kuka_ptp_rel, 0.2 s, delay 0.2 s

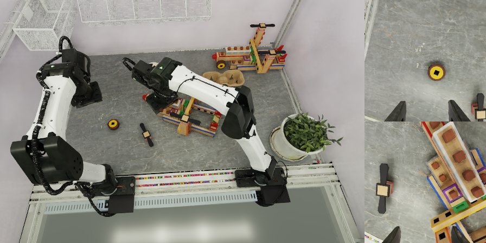R joints 56 126 128 -80 6 22, 270 76 167, 17 11 -98, 56 -83 1, 55. L joints 5 80 76 -69 -7 -13, 291 346 202, 28 15 -95, 33 -94 -5, 45. Camera -163 7 844, 47 -1 -88, -6 -100 -2

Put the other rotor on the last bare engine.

R: PTP_REL {A1 3.21, A2 2.77, A3 2.04, A4 0.72, A5 0.95, A6 5.25}
R: GRIP(55.5)
L: PTP_REL {A1 5.12, A2 -0.33, A3 2.24, A4 -1.09, A5 2.70, A6 5.80}
L: GRIP(45.1)
